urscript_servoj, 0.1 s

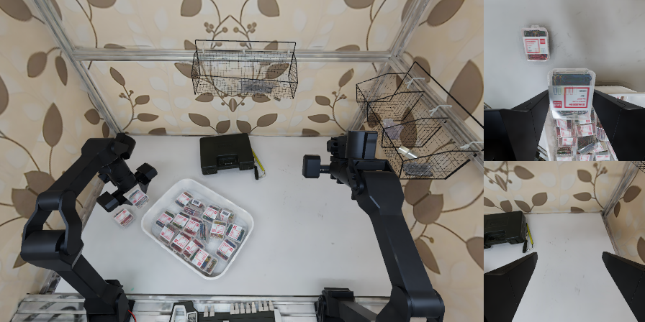R joints -1 71 75 -45 0 0, 356 -313 283, 77 -2 -64, -3 -100 0, 86. L joints 1 103 89 -78 0 -53, 321 312 127, -4 0 -100, 81 -58 -3, 47. Camera -57 -56 791, 64 1 -77, 1 -100 0
servoj([-0.0184, 1.2345, 1.3162, -0.7794, 0.0063, 0.0040]) # right
rq_move(0) # right
servoj([0.0256, 1.7941, 1.5492, -1.3637, 0.0014, -0.9251]) # left
rq_move(116) # left

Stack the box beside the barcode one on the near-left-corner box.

servoj([0.1920, 1.7733, 1.3408, -1.1862, -0.0162, -0.7614]) # left
rq_move(136) # left
